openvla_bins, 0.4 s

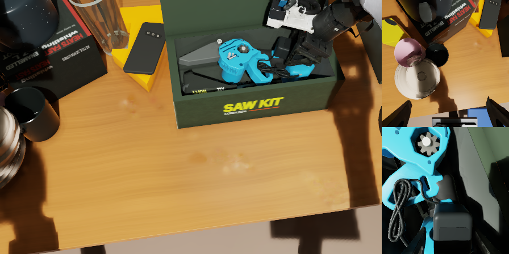R 224 -168 769, -41 29 87, 25 -88 41, 56. L -320 -63 502, 6 3 100, 100 1 -6, 92. Camera 711, -4 -45 -89

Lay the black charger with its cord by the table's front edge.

128 127 135 131 128 129 155 128 128 128 128 128 128 255
